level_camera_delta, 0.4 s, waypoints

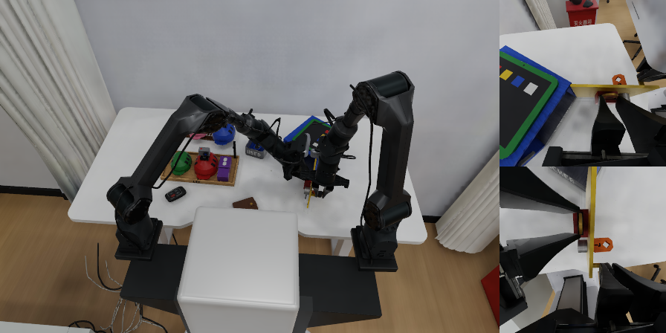R 222 872 669, -1 100 1, 97 1 -25, 14. L 181 874 751, 69 71 -15, -22 1 -98, 25. Camera 983, 0 74 67, 100 0 0

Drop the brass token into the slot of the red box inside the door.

R500500500500500500493 L500501500499500501511
